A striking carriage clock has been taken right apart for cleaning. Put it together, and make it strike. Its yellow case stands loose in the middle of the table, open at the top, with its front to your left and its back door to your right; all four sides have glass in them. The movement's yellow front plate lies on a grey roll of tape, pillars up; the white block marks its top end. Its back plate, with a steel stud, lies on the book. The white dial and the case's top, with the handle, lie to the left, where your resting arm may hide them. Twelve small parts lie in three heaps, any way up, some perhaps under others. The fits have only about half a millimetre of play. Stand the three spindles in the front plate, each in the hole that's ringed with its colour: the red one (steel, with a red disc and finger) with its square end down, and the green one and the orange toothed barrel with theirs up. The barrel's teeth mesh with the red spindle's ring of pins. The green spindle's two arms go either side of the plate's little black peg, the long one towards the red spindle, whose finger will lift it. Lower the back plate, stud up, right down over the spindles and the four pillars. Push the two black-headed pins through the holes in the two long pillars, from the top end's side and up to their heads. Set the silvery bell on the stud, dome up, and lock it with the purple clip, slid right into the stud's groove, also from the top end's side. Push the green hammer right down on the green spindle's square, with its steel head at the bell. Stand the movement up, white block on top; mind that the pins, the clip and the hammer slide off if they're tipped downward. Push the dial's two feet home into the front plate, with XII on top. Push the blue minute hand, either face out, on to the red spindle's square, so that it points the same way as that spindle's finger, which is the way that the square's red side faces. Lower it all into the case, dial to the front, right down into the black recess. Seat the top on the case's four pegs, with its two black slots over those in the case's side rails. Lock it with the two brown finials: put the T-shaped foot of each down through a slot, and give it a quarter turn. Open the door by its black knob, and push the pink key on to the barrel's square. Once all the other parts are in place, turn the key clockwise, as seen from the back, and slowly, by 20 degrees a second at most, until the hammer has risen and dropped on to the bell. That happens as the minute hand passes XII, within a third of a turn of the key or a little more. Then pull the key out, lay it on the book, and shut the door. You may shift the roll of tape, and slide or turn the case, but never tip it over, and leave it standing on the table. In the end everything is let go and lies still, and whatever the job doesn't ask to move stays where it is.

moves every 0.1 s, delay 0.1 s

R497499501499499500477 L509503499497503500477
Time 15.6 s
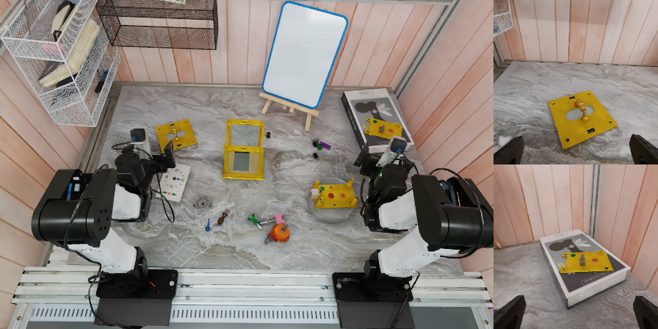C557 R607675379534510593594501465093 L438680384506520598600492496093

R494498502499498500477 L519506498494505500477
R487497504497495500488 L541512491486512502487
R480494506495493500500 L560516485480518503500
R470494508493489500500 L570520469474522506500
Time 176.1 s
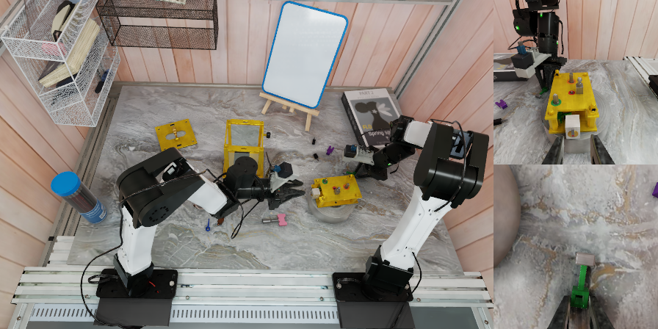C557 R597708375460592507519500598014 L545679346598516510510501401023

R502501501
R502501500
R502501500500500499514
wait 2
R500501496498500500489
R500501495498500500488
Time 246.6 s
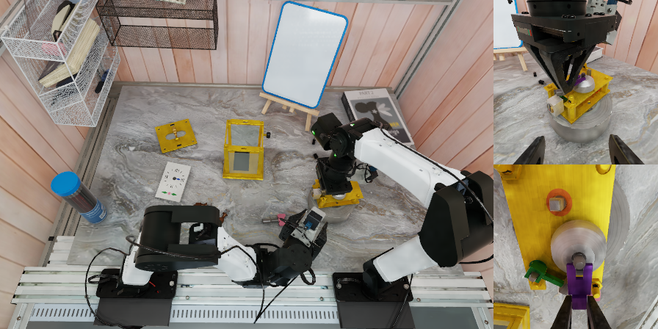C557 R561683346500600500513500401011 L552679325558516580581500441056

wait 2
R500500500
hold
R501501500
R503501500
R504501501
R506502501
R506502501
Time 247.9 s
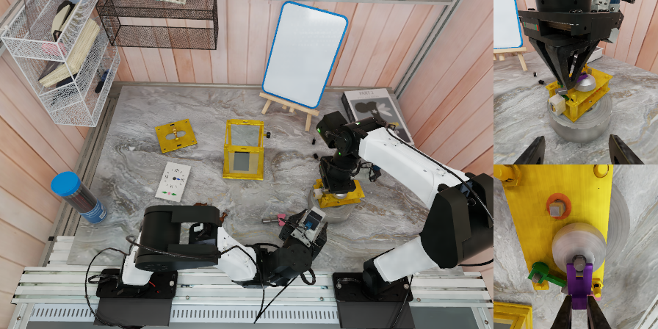C557 R563682346498600500513500401011 L552679325558516580581500441056

R507503500
R506503499
R505503499
R505503499
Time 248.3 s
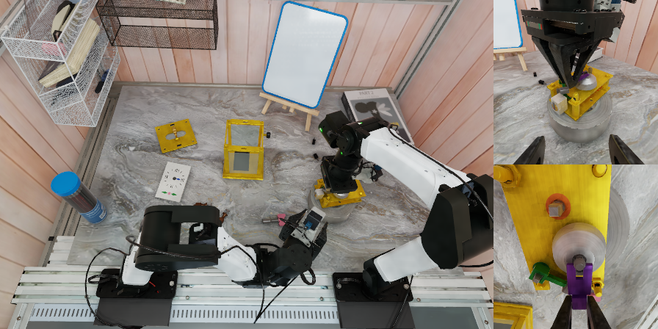C557 R563682346498600500513501401011 L552679325558516580581500441056

R505503499
R505504499
R504503499
R504503500
R504503500
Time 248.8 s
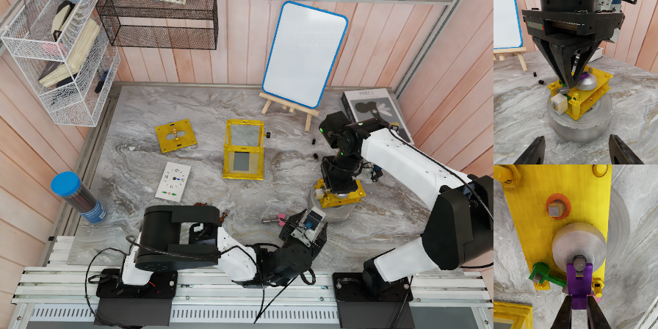C557 R564682346498600501513501401011 L552679325558516580581500441056

R504503499
R503502499
R502502500
hold
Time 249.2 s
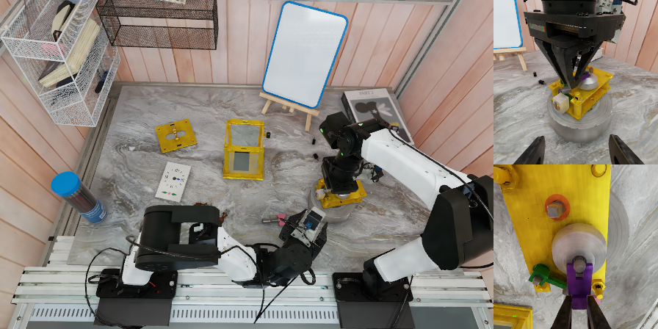C557 R564682346499600501513501401011 L552679325558516580581500441056

hold
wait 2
R498501499
R495500498499499500490
R495500497500495500490
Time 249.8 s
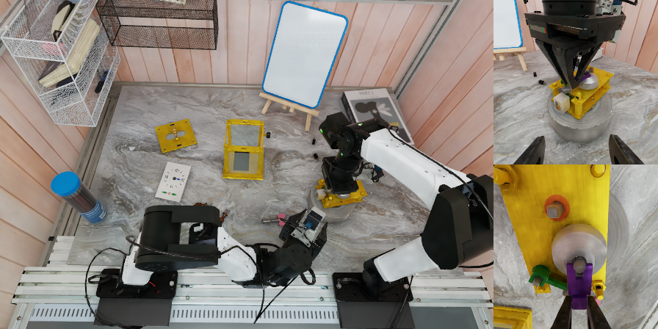C557 R565683346500600501513501401011 L552679325558516580581500441056

R494500496501492501490
R493500497501492502490
R492499497501494503490
R492499498500496503490
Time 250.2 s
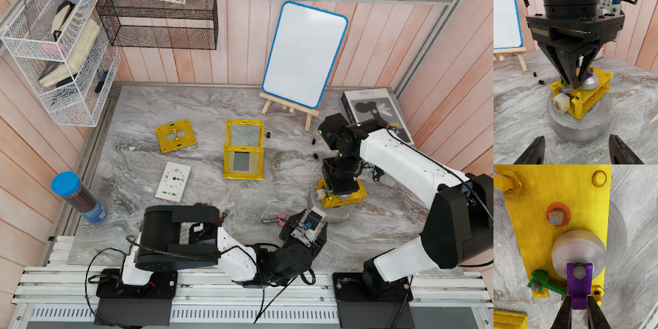C557 R566683346503600501517500401011 L552679325558516580581500441056

R492499498500497504490
R492499498500497504490
R492499498501497504490
R492499498501498504490
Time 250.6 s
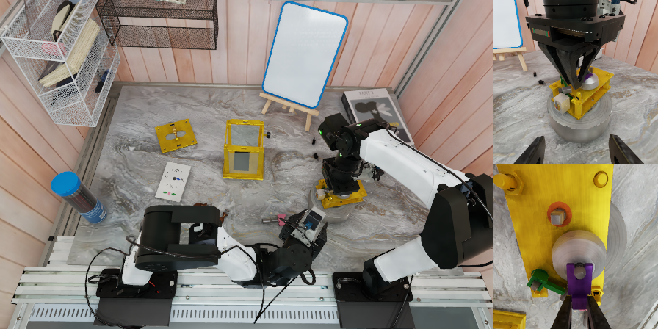C557 R566683346503600501519500402011 L552679325558516580581500441056

R492499498500499504490
R493499499500499503490
R494499500
R495499500
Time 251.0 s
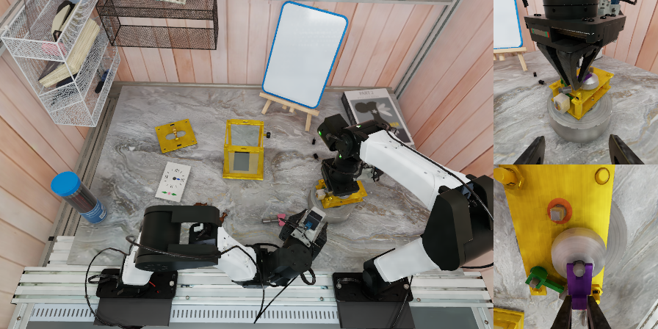C557 R565683345503600501520501402011 L552679325558516580581500441056

R496499500
R497499501
R497499501
R498499501
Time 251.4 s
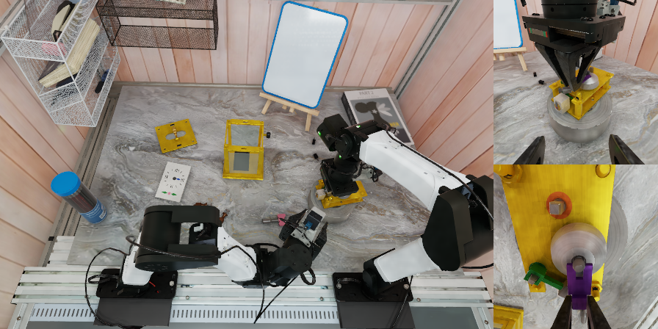C557 R564683345502600501520501402011 L552679325558516580581500441056

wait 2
R501500502
R502500502500501501490
R504500502
R505500503
R507500503
R509500503
